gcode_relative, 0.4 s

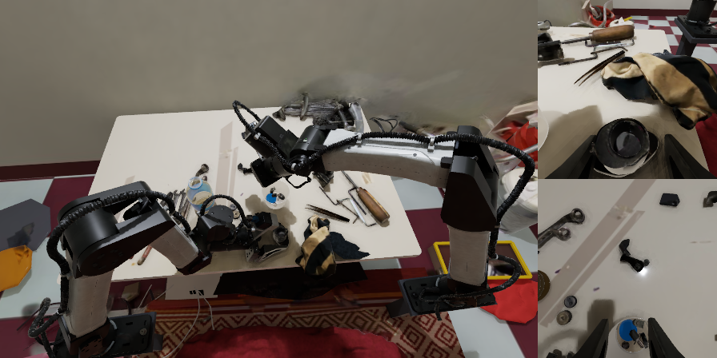R 336 8 119, 50 28 -82, 50 -87 1, 34. L 182 -16 25, 7 -95 -31, -100 -8 1, 61. Camera -77 43 691, 55 -7 -83, -12 -99 0

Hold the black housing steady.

T1 G91 G1 X0.0 Y0.0 Z0.0 A0.0 B0.0 C0.0 S34.6
T2 G91 G1 X-0.2 Y-0.3 Z0.3 A0.0 B-0.2 C0.0 S44.6
